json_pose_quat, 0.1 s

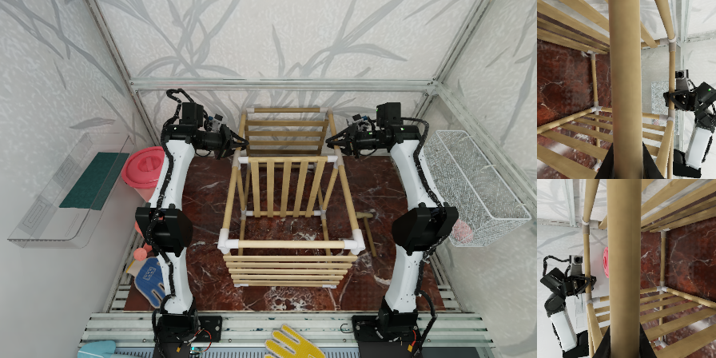R 488 -148 334, 33 85 -40, -2 -42 -91, 16. L 483 139 330, 32 -85 -42, 1 -45 90, 16. Camera -120 64 893, 63 -1 -78, 0 -100 1
{"right": {"position": [0.488, -0.148, 0.334], "rotation": [0.531, -0.830, 0.100, -0.137], "gripper": 0.016}, "left": {"position": [0.483, 0.139, 0.330], "rotation": [0.519, 0.839, 0.089, 0.135], "gripper": 0.016}}

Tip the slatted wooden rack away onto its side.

{"right": {"position": [0.487, -0.149, 0.337], "rotation": [0.528, -0.832, 0.098, -0.142], "gripper": 0.000}, "left": {"position": [0.485, 0.143, 0.333], "rotation": [0.522, 0.835, 0.095, 0.141], "gripper": 0.000}}
